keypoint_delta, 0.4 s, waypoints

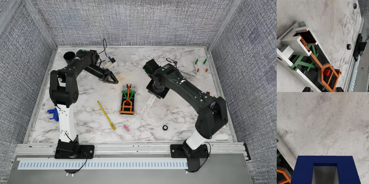R 107 775 418, -2 99 16, 85 10 -52, 27. L -118 805 512, 81 53 -23, 40 -80 -44, 28. Camera 923, 2 87 48, 100 -2 0

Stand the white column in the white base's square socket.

R414450496549439607508436643 L496507508506490504503499505
